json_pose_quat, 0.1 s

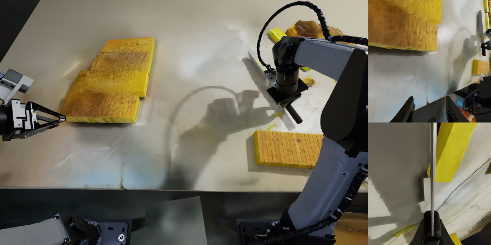R 406 -365 23, -5 -42 -91, 31 -87 38, 16. L 260 311 177, 38 -56 -74, 1 -79 61, 42. Camera 64 -7 557, 45 1 -89, 0 -100 -1
{"right": {"position": [0.406, -0.365, 0.023], "rotation": [0.208, 0.965, 0.149, -0.060], "gripper": 0.016}, "left": {"position": [0.260, 0.311, 0.177], "rotation": [0.316, 0.929, 0.065, 0.181], "gripper": 0.042}}

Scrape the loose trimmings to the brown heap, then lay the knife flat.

{"right": {"position": [0.406, -0.366, 0.024], "rotation": [0.210, 0.964, 0.148, -0.062], "gripper": 0.000}, "left": {"rotation": [0.316, 0.929, 0.065, 0.180]}}
